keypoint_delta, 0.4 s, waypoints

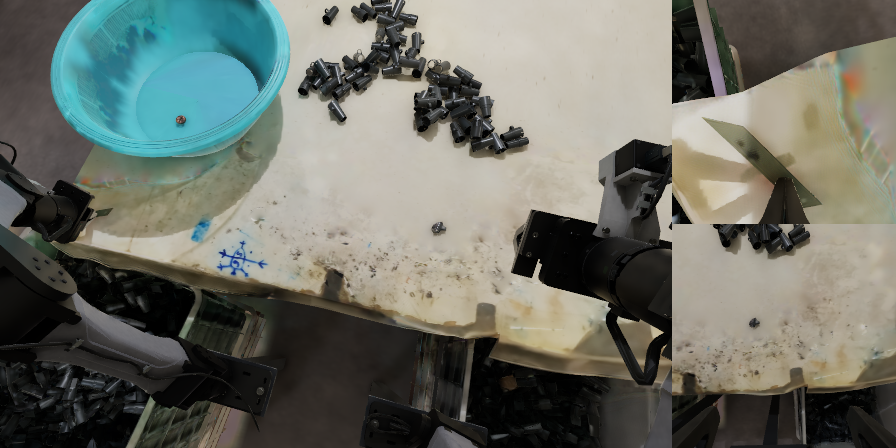R 263 397 109, 13 88 45, 97 -1 -26, 92. L -508 685 260, -10 94 31, 47 -23 85, 0. Camera 700, 0 94 33, 100 0 0

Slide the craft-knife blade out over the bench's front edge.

R500500500 L495508489505507480506504479
